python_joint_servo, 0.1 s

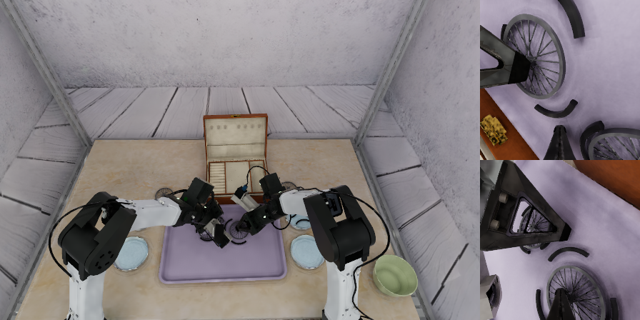R joints 21 114 62 -19 -43 -17, 325 -62 24, -2 72 -69, 69 -49 -53, 0. L joints -36 116 67 -7 14 110, 360 -2 15, 29 -50 -82, -41 70 -58, 0. Camera -120 -51 869, 66 -2 -75, -1 -100 1
right.servo_j([0.364, 1.988, 1.082, -0.340, -0.756, -0.288])
right.gripper.move(0.000)
left.servo_j([-0.623, 2.025, 1.161, -0.128, 0.242, 1.921])
left.gripper.move(0.000)

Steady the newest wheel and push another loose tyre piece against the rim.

right.servo_j([0.357, 2.009, 1.076, -0.373, -0.687, -0.302])
left.servo_j([-0.645, 2.028, 1.181, -0.134, 0.228, 1.910])
